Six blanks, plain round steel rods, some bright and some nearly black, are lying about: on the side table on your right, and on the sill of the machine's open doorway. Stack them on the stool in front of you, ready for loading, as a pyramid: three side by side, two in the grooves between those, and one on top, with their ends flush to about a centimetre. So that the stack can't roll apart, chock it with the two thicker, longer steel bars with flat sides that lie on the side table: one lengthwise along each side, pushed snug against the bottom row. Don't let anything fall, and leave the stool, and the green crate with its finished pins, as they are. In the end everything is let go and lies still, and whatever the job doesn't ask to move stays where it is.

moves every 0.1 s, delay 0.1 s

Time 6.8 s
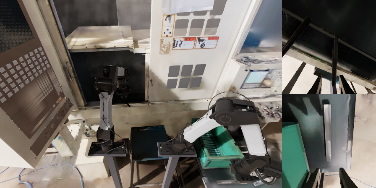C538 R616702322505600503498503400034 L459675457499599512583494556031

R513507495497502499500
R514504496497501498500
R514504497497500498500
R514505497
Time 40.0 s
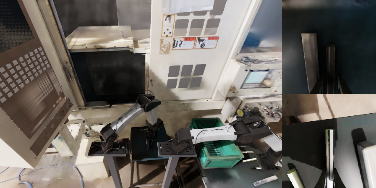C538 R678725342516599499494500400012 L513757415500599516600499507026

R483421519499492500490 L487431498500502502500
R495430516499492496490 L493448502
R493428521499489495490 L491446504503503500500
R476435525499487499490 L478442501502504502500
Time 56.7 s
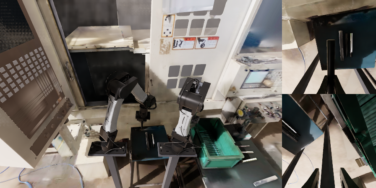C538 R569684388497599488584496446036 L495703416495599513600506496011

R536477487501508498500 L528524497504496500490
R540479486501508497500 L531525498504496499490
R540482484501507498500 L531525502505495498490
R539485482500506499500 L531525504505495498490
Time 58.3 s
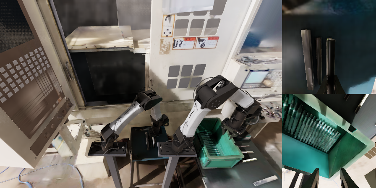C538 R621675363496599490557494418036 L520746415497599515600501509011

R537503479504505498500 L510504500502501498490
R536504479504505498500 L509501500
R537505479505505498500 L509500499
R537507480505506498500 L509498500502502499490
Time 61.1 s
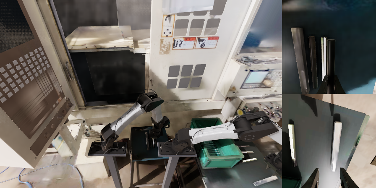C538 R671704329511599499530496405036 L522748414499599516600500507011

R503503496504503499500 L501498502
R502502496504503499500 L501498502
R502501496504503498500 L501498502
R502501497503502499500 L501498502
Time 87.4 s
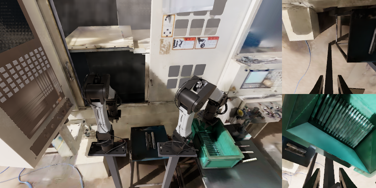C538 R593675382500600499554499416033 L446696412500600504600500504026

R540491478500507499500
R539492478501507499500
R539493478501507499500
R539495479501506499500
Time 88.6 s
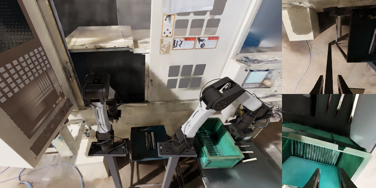C538 R633677367503600503529502404033 L446696412500600504600500504026

R538513486501503499500
R538516486500503499500
R537518486500502499500
R535521486500503498500
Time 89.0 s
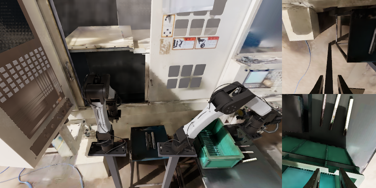C538 R646684365504600503526502403033 L446696412500600504600500504026

R533523485499503498500
R531524485499503499500
R528527484499503499500
R526530483498504499500
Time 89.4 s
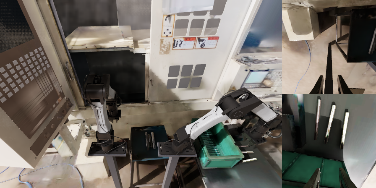C538 R655692364506600503524502403033 L446696412500600504600500504026

R522529482498504500500
R516520483498503500500
R512516484498503500500
R511513484498503499500
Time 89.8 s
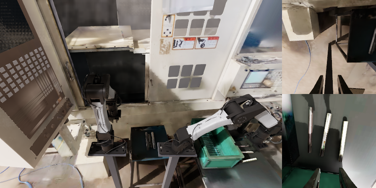C538 R661703363506600503522502402033 L446696412500600504600500504026

R510514484498503499500
R506514483498503500500
R505510483498502501500
R505507484498502500500
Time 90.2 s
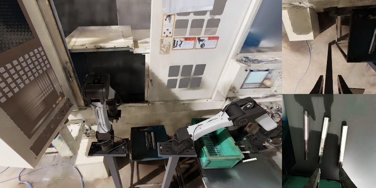C538 R663707362506600503521502402033 L446696412500600504600500504026

R505506485498502500500
R503507485497502500500
R503508484497502501500
R502505484497502501500
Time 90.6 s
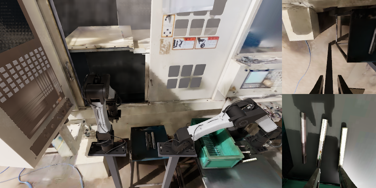C538 R664710362507600503520502402033 L446696412500600504600500504026

R502504484497502501500
R502503484498502500500
R502502484
R501502484
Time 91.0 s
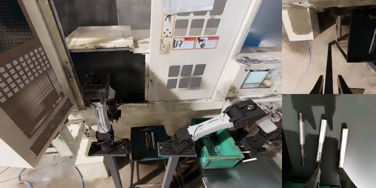C538 R665711362507600503520502402033 L446696412500600504600500504026

R499502484497501501500
R499502485497501501500
R499502485497501501500
R499502485497501501500
R499502485497501501500
R499502485497501501500
R499502487
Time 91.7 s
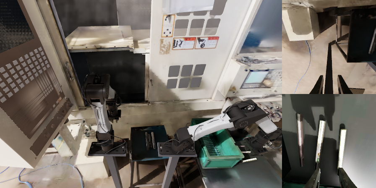C538 R665712360507600502519501402033 L446696412500600504600500504026

R500501491
R500500496
hold
hold
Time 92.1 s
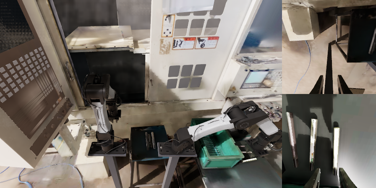C538 R665712358506600501517500402033 L446696412500600504600500504026

hold
hold
hold
hold
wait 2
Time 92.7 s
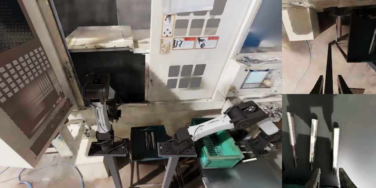C538 R665712358506600501518499402033 L446696412500600504600500504026

R501510497
R501518495
R501523494
R500517495
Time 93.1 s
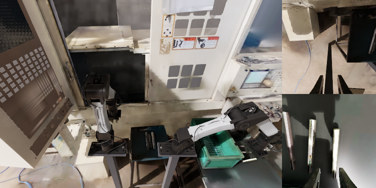C538 R665716357505600500519499402033 L446696412500600504600500504026

R502512496500501500500
R504509497
R504509497
R502510497
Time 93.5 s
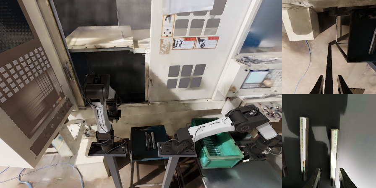C538 R664720356505600500518500402033 L446696412500600504600500504026

R502509497
R502507498
R502507498
R503507497
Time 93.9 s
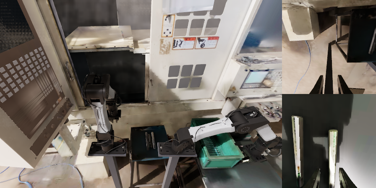C538 R664723355504600500518500402033 L446696412500600504600500504026

R503505498
R503503498
R503501499
R503500499
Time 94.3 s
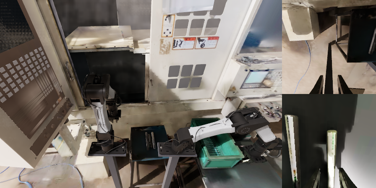C538 R664724355504600500518500402033 L446696412500600504600500504026

R503500499
R503500499
R503500499
R503500500
R503500499
R503500499
R502500499
R502500500
R502500500
R502500500
R502500499
R502500500
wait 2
R501500500500500500467
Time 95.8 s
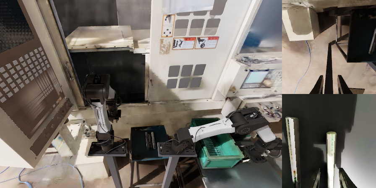C538 R665724355505600500518499402033 L446696412500600504600500504026

R501500500500500500467
R501500500500500500489
R501500500501500500489
R501500500501500500489
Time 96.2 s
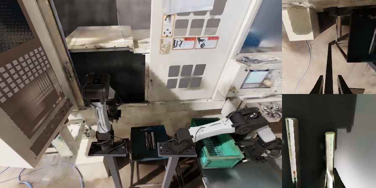C538 R665724354505600500518499402012 L446696412500600504600500504026

R504490500501500498490
R508479501501500496490
R503460506501498497490
R498440510501495497490
R500418514501492493490
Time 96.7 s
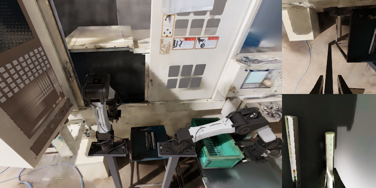C538 R663723354503600500519500402012 L446696412500600504600500504026

R507428512501494491490
R506427514501492490490
R492430518502490492490
R482424521502487492490
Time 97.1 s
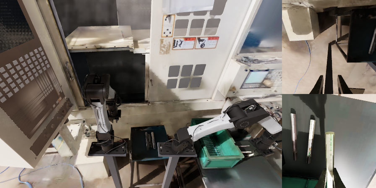C538 R665704355509600500523498403012 L446696412500600504600500504026

R475419523503487490490
R470418523503486490490
R458430524504487492490
R451442526505487494490
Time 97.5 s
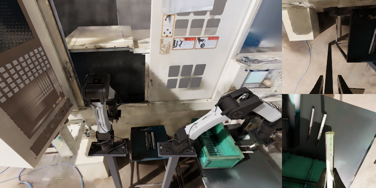C538 R657682358515599501533496406012 L446696412500600504600500504026

R449458526505488497490
R451469526504489498490
R455476524504490498490
R454481524504491499490
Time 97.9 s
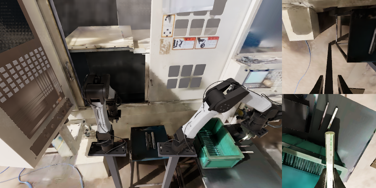C538 R643670363518598504542496410012 L446696412500600504600500504026

R454483524503491499490
R454485524503491500490
R453489524503490500490
R453492523502490500490
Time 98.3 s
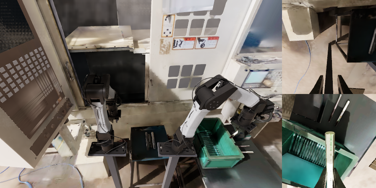C538 R630667368516598506550497413012 L446696412500600504600500504026

R453495523502490500490
R453497523502490500490
R453500522501490501490
R454501521501491501490
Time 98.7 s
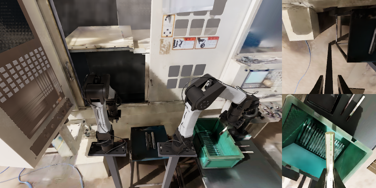C538 R617666375515599507559497419012 L446696412500600504600500504026

R454503520501491501490
R453505520501491501490
R455505519500492501490
R455507518500492501490
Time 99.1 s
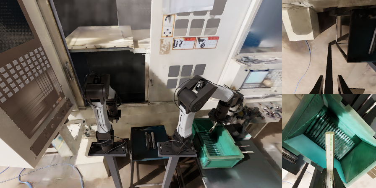C538 R603668382512599509569498428012 L446696412500600504600500504026

R456508517500492501490
R457510515500492501490
R458511515500492501490
R458513515500491501490
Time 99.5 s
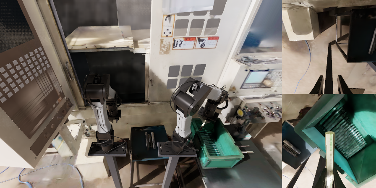C538 R589671389508599508578499438012 L446696412500600504600500504026

R459513514501492501490
R460515513500492501490
R460517513500492501490
R461518512500493502490
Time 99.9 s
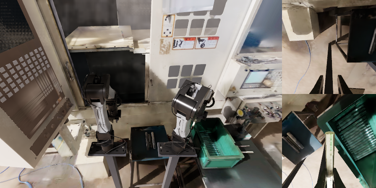C538 R578676394505600508585500448012 L446696412500600504600500504026

R461520509499493502490
R461523508498494502490
R461525506497494503490
R461527504496495503490
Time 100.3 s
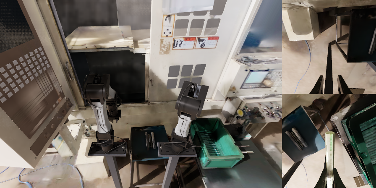C538 R565682401503600508592500460012 L446696412500600504600500504026

R462527504496495502490
R463527502496495502490
R464528501496495502490
R465529500496495501490
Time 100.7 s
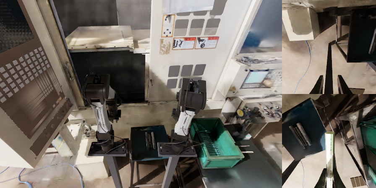C538 R555690405501600506595501469012 L446696412500600504600500504026

R466529498495495501490
R466529497495496501490
R467530497496496500490
R468529497497496500490
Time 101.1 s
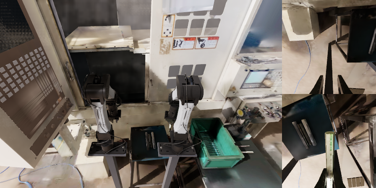C538 R543701409500600503598501479012 L446696412500600504600500504026

R469529496497496500490
R470529497497496499490
R471528498498496499490
R471527503500496499490
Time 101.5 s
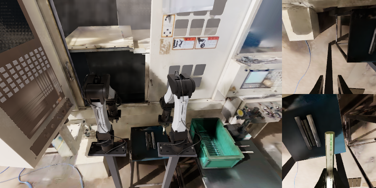C538 R535710409500600500599500486012 L446696412500600504600500504026

R471526507502496499490
R471526507502496499490
R472527505502495500490
R472529505502495500490
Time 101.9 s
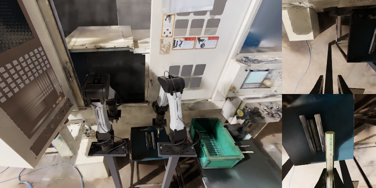C538 R525721411500600501600500493012 L446696412500600504600500504026

R473528504502495500490
R476528502502496499490
R481526501502497499490
R485523500502498499490
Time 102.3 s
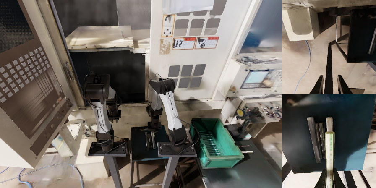C538 R517732413500600503600500500012 L446696412500600504600500504026

R488518499502498500490
R489513499
R492511499
R493509499501499500490
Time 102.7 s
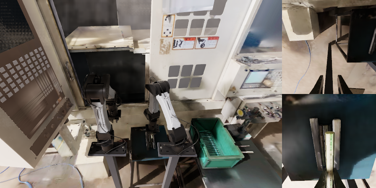C538 R514739414500600504600500503012 L446696412500600504600500504026

R495508498
R495507497
R495506497
R495506497
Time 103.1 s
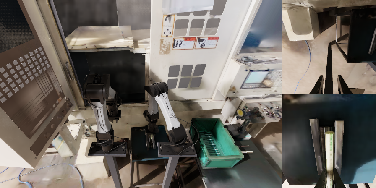C538 R513743414500600504600500503012 L446696412500600504600500504026

R495505498
R496502498
R496500498
R496498498
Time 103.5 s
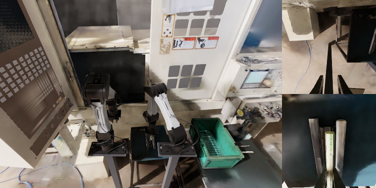C538 R513744414500600504600500503012 L446696412500600504600500504026

R496498498
R497498497
R497498497
R497498497
R497498497
R497498497
R498498497
R499498497
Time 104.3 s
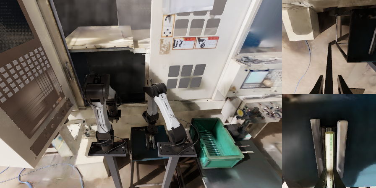C538 R512744414500600505600500504012 L446696412500600504600500504026

R499498497
R499498497
R500498497
R500498497
R500498497
R500498497
R500498497
R500498497
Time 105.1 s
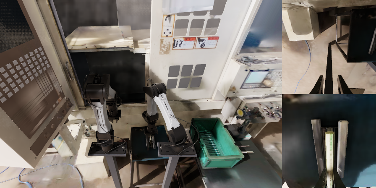C538 R512744414500600505600500503012 L446696412500600504600500504026

R501498498
hold
hold
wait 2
R500498501
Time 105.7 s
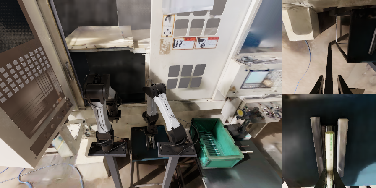C538 R512744413500600504600500503012 L446696412500600504600500504026

R499498502
R499498502
R499498502
R498506503501499500490
R496512503
R496517502
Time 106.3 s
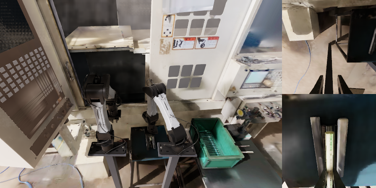C538 R512745413500600505600500504012 L446696412500600504600500504026

R498516499
R499515499
R498514501499499500490
R498514502
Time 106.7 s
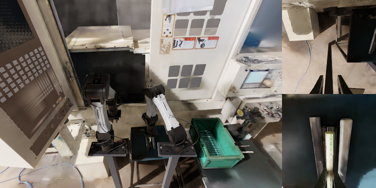C538 R512748413500600505600500504012 L446696412500600504600500504026

R498514500
R498513500
R498512499
R498512499
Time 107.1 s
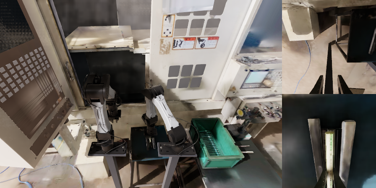C538 R511751414500600505600500504012 L446696412500600504600500504026

R498510499
R498508499
R498506499
R498506500
